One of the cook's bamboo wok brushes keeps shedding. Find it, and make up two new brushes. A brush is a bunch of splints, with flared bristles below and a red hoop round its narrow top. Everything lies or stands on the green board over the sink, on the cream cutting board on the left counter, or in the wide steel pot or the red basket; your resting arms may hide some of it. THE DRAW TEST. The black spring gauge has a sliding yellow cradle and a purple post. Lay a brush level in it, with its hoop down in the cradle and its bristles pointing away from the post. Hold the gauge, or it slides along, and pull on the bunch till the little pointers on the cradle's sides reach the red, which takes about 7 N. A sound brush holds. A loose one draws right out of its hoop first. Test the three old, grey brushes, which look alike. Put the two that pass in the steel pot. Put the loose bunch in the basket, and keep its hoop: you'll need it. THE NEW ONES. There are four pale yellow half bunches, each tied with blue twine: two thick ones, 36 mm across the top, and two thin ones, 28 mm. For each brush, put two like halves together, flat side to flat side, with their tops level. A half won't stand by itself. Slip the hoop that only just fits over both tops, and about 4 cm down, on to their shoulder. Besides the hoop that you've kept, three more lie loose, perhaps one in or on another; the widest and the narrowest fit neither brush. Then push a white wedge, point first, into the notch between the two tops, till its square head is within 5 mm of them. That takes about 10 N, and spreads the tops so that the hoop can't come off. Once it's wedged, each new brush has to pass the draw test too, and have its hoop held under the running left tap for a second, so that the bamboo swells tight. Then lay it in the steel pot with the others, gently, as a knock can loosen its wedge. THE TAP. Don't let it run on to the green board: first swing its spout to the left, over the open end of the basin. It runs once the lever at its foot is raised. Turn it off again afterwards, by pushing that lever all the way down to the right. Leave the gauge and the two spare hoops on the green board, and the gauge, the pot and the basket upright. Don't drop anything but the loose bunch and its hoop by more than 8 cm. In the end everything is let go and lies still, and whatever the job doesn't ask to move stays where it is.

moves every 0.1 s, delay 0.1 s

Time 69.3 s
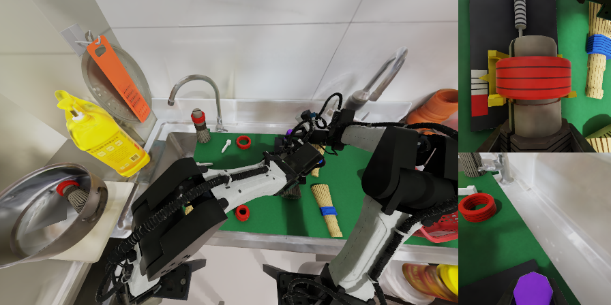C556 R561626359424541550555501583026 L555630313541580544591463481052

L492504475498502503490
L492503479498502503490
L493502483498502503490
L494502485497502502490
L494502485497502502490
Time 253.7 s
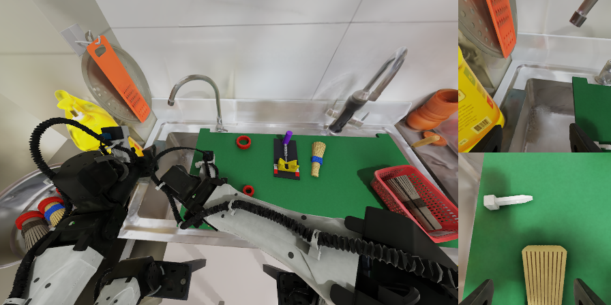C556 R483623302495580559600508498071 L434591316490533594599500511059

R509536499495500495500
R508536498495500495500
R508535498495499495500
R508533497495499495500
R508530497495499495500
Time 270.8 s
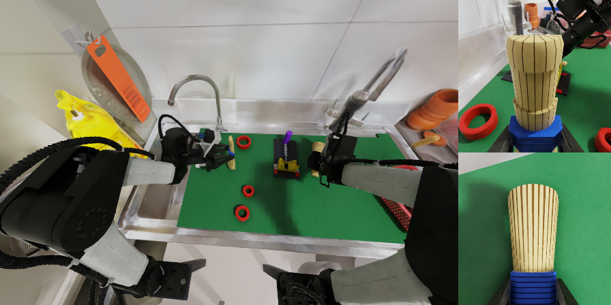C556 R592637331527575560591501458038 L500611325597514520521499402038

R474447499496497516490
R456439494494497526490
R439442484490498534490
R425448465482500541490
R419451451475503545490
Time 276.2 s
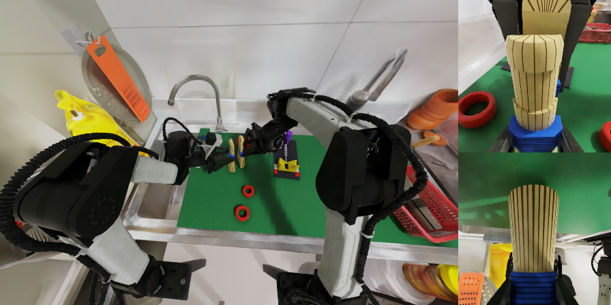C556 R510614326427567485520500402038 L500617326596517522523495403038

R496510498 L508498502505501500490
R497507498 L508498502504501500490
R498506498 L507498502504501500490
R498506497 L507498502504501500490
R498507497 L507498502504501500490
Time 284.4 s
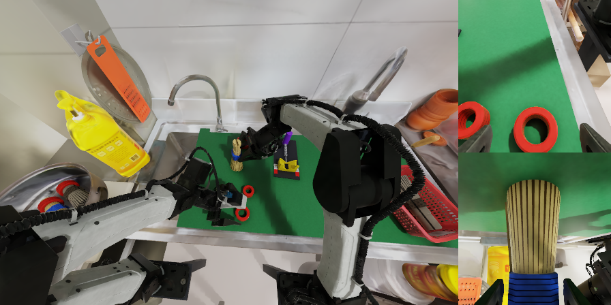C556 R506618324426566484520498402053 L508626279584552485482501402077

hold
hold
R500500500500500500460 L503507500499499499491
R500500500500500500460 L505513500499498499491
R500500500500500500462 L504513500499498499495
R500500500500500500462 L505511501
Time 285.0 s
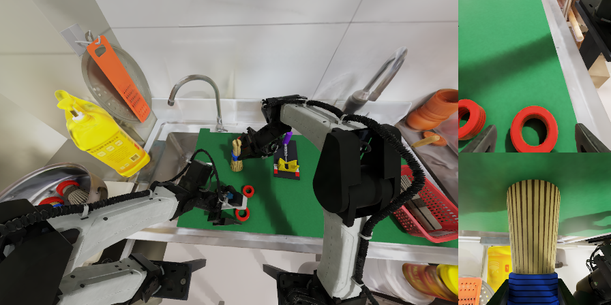C556 R506618324426566484520498402038 L508628279584552485483499402069

R500501500500500500462 L505508504502499498500
L505509503
L504508502
L504507502
L504506502
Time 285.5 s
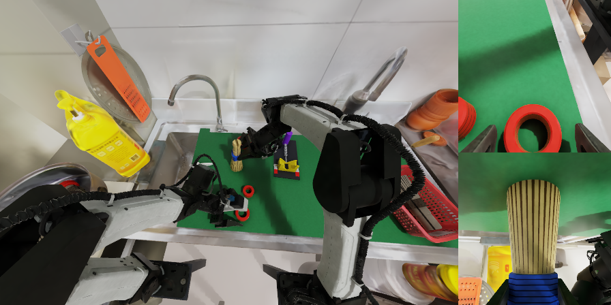C556 R506618324426566484520498402038 L509633278584552485484498401069

L503507502
L502506502
L502503502
L501501501
hold
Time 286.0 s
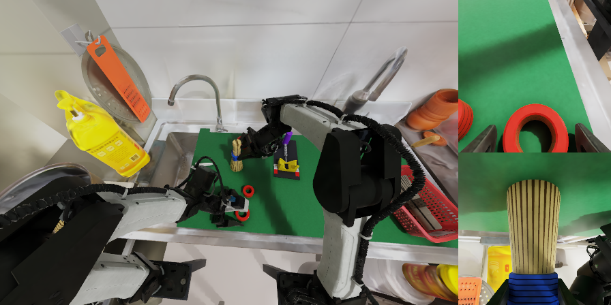C556 R506618324426566484520498402038 L510636279585551485484498401069

hold
hold
L501500500501500500460
L500500500501500500460
L500500500501500500460
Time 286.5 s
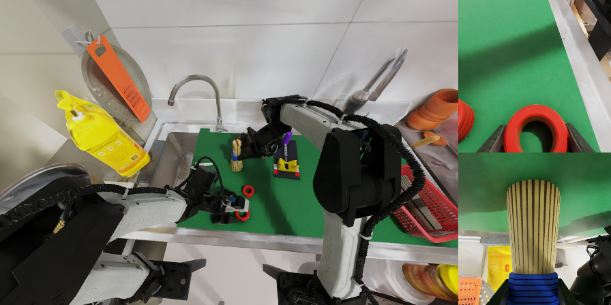C556 R506618324426566484520498402038 L510636279585551486484499401049

L500500500500500500460
L500500500500500500460
L500500500500500500460
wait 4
L500490500
L500481500
L500464505500499500490
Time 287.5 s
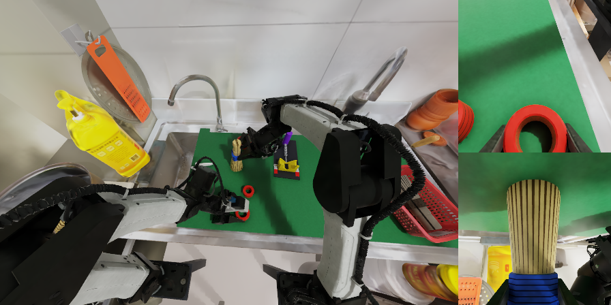C556 R506618324426566484520498402038 L510636279585551486484500401047

L501449509
L502436527501495498490
L499431540500492497490
L493430548498489498490
L489428550497487498490
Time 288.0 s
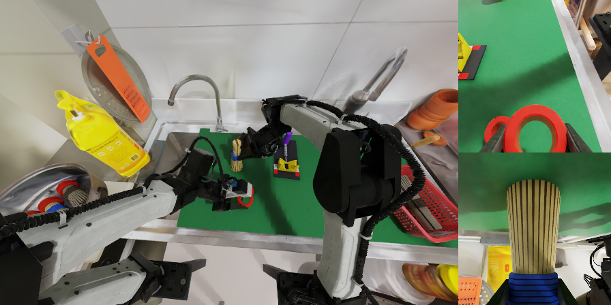C556 R506618324426565484520498402038 L512617288587549493489506401047

L488427549497488497490
L488427548497488497490
L489434553497487498490
L490444558496486499490
L492463556497487499490
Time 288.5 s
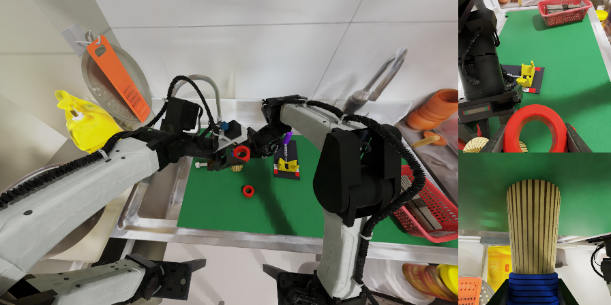C556 R506618324426565484520498402038 L509588312589544511506512401047

L492475553500487500490
L492500530497491501490
L493517513495494502490
L494515505497496501490
L494510504499497500490
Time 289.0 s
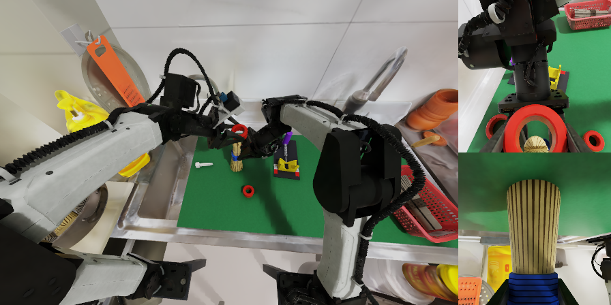C556 R506618324426565484520498402038 L507586325587546519517508402047

L496501507
L497495508502498499490
L496495508
L496495507
L497496507
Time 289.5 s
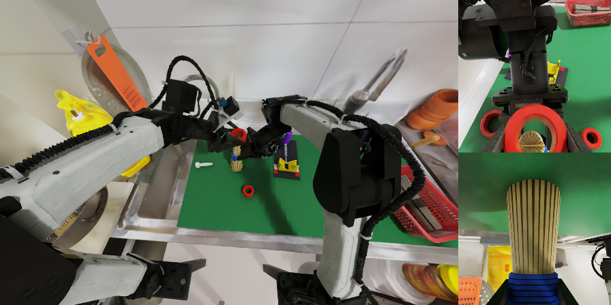C556 R506618324426565484520498402038 L507588325586547519518506402047

L498496505
L500496503
L500496502
L500496502
L500496502
L501496502
L501497501
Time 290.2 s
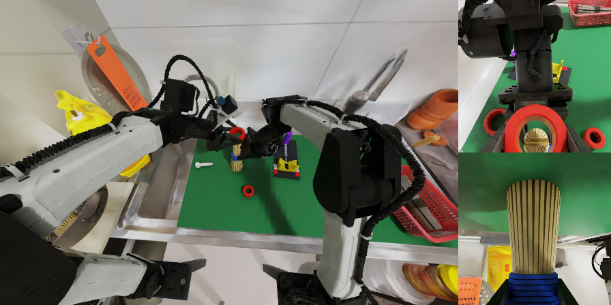C556 R506618324426565484520498402038 L506588326586546520519507402047

L501498500
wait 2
L500503500
L500508500498500501490
L500508500
L499510499
L499510499497500501490
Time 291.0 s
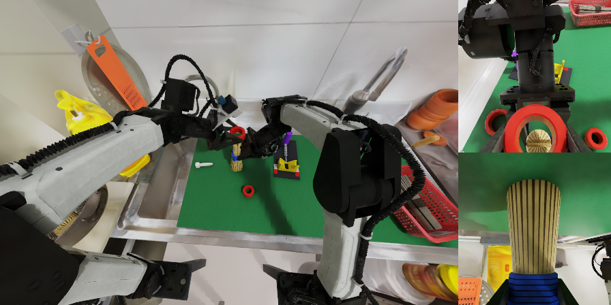C556 R506618324426565484520498402038 L506588327586547520519506402047

L499511498497500501490
L499513498496500501490
L499515498496500501490
L498515498496500501490
L498513497497500501490
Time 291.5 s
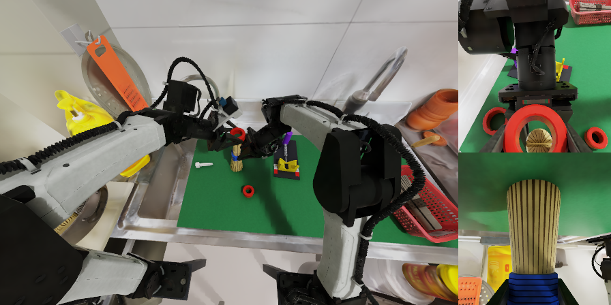C556 R506618324426565484520498402038 L506590327586547519519505402047

L498511497497500501490
L498509496
L498509496
L498509496
L498509496
L498509496
L498509496
L499507497
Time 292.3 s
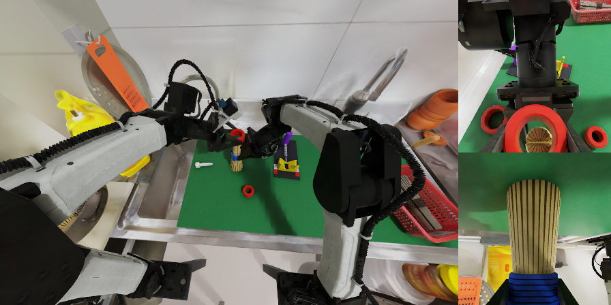C556 R506618324426565484520498402038 L506592327586548519520503402047

L500503498
hold
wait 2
L500504499
L500507499498500500490
L500508500498500501490
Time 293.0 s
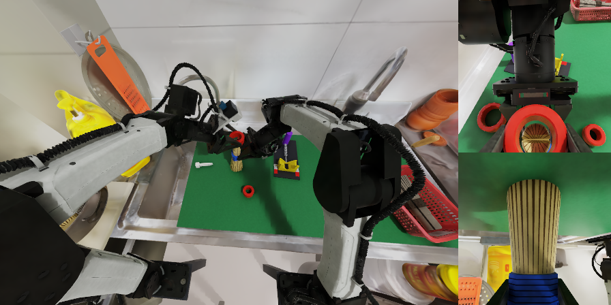C556 R506618324426565484520498402038 L506594326585549518520502402047

L501507501498500501490
L501507501
L500507501498500501490
L500509500
L500511500
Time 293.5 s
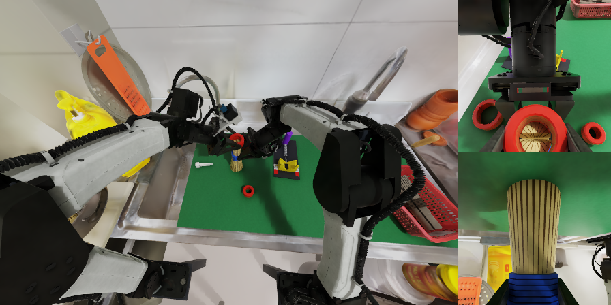C556 R506618324426565484520498402038 L506597326585550517520499402047

L500508500
L500508500
L500509500
L500509500
L500509500
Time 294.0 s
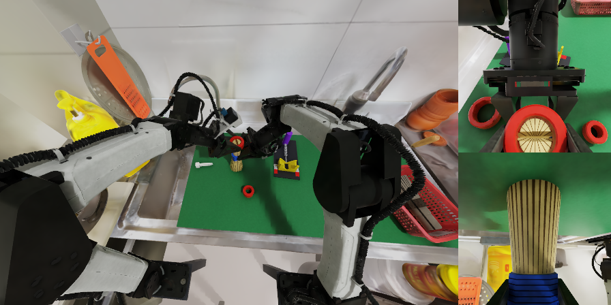C556 R506618324426565484520498402038 L506600326585550516520499402047

L500510500
L500508500
L500509500
L500510500
L500509500
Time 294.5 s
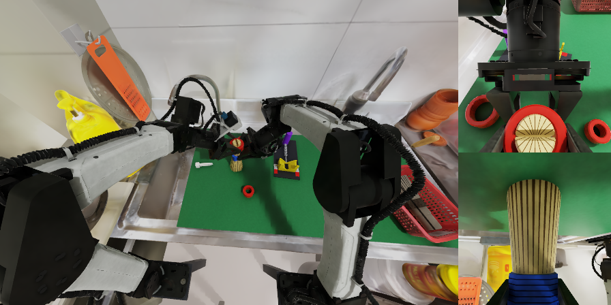C556 R506618324426565484520498402038 L506603326585550516520499402047

L500506500
L500503501
L501501500
hold
R500500500500500500536 L501500500500500500530
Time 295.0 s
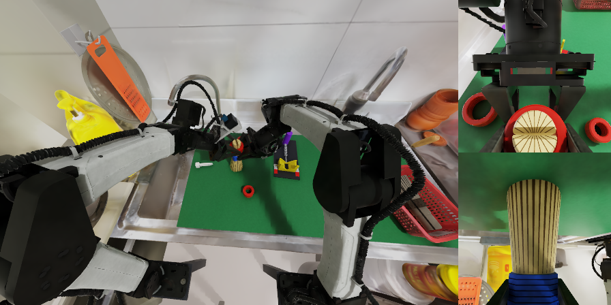C556 R506618324426565484520498402038 L506605326585551516520498402047

R500500500500500500536 L501500501500500500530
R500499500500500500531 L501500500500500500526
hold
hold
hold
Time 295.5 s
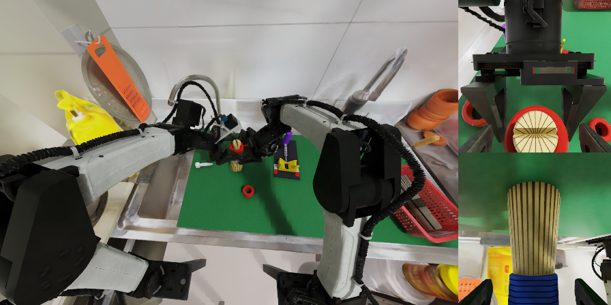C556 R506618324427566484520498402073 L506605326585551516520498402076

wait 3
R505493495497499500500 L493490499500501499500
R511488491494499500500 L485481497
R519480493494499500500 L475469495
R524475499497499501500 L468456492499501499500
R531473504499499501500 L466449489495496499500
R533476504500499500500 L466449484490492499500
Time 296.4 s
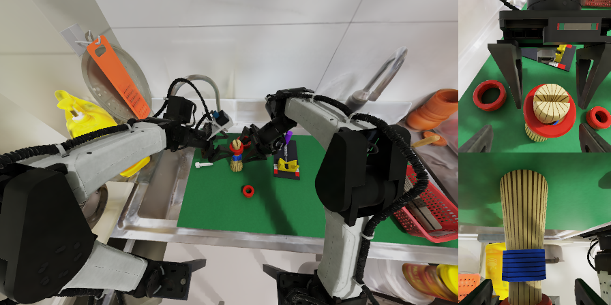C556 R510612323427566482521496402073 L497602328583553518524496403076

R529484505507494498500 L473464484483483498500
R526491505514489496500 L478478489477476497500
R523497504519485493500 L482492492472469496500
R523498505521483492500 L481503493468465496500
R523497504523481490500 L480508495467462496500
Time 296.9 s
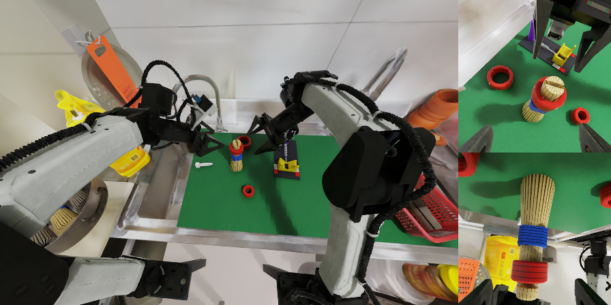C556 R519605326430570486529510405073 L489594326579556526546476414076

R524492505525480490500 L480506500469461496500
R524489504526479489500 L479504502471461495500
R525484504527479489500 L479503502472461495500
R527478504529478488500 L479503503473460495500
R528473504531476487500 L479503504473460496500
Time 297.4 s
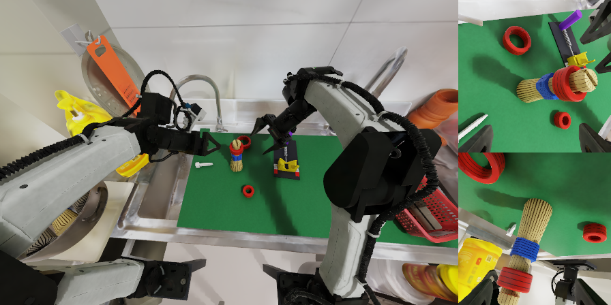C556 R525606328440579489552528419073 L483601325567567533574447459076

R529470503533475486500 L478504503473460496500
R529470503533474486500 L478505500472460497500
R529470502532473485500 L478507498469459497500
R530474503532473485500 L477509496467458498500
R529477503531473485500 L477509497466457498500
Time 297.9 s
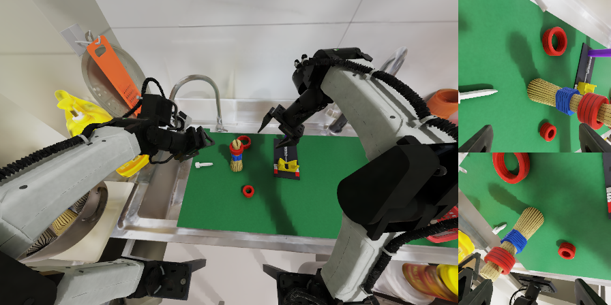C556 R532598327453588501576541450073 L477605325553576537577439515076

R528477504531472485500 L477511496465457498500
R526475507532472485500 L476513493464457498500
R524473508533472485500 L476513491463457498500
R523473508533472484500 L475512490462457499500
R523472509533472484500 L476511488462457499500
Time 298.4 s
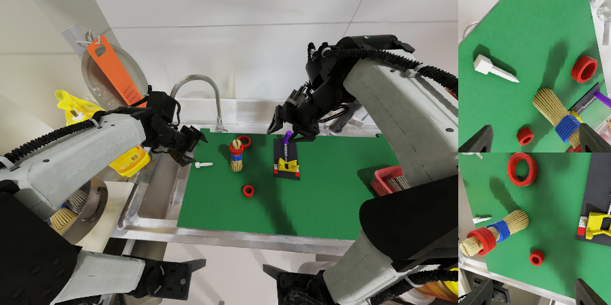C556 R539592325461592512591540486073 L472610326542586528556451566076

R523472509533472483500 L477511486462457500500
R522472509533473482500 L478512483461457501500
R521473507531473482500 L480515491468461501500
R520472507530474482500 L483517499475465501500
R518476505525478484500 L488523495481476502500
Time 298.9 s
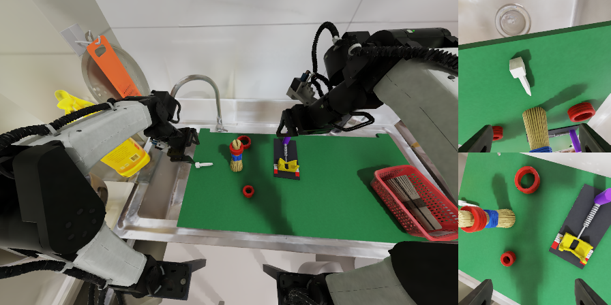C556 R544585324468591527593524527073 L466616328536592511513483598076

R516481503520482486500 L492526489486485502500
R513485505515488490500 L494517488490492502500
R511488508512493493500 L494511489493495502500
R510489510511497495500 L495505493495497502500
R509489510510498496500 L495503493496498502500
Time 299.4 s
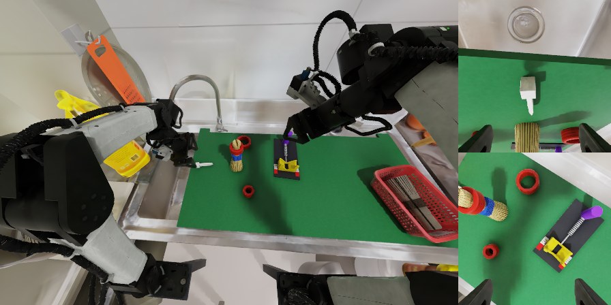C556 R546581322471589534587509549073 L465624327535593505494497600076

R508488510510499497500 L495503492496498502500
R508487510510500497500 L495504492496498502500
R507488509508500497500 L495503492496499502500
R504492506506500498500 L495502493496499502500
R502497504 L496501494497499501500
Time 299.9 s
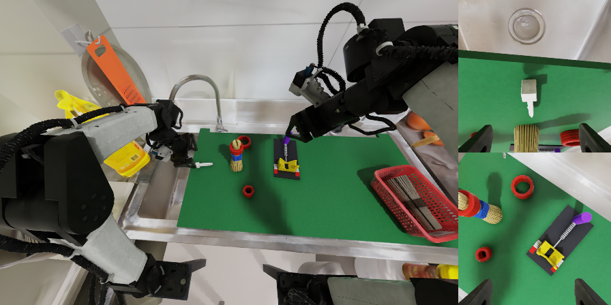C556 R548579323473588540586503551073 L464625327534594505493498600076

R501499503 L498501494497500501500
L499500494497500500500
L500500495
L500500496
hold
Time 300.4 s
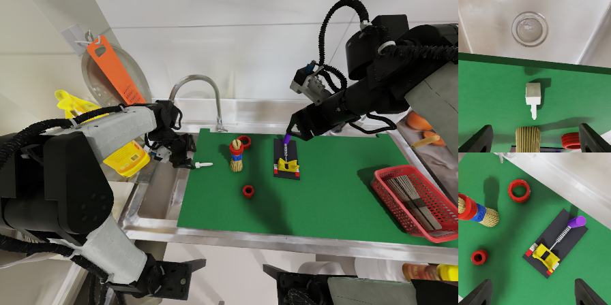C556 R548578324474587543586501551073 L464625326533594503492500600076

hold
hold
hold
hold
L501506500500500499465
L500512500500500498465
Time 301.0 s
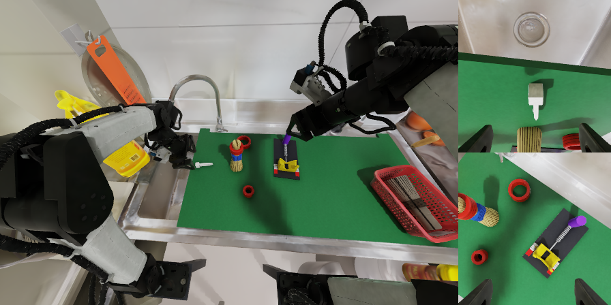C556 R548578324474587542586501551073 L463625325533594502492501600068

L500518500500500498480
L501519503502500497500
L503513509505500497500
L505509512506501497500
L505507513507501497500
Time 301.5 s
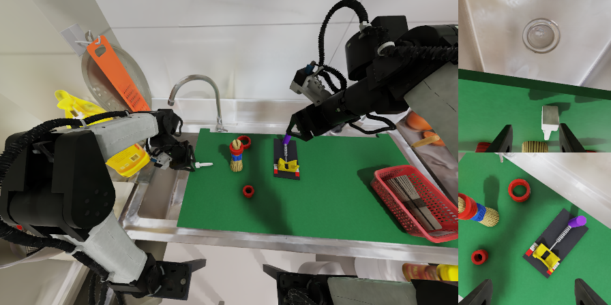C556 R548578324474587542586501551073 L462631322533594497491506599041

L506509512506501497500
L506509510505501497500
L506508511505501497500
L506508510506501497500
L506507510506501497500
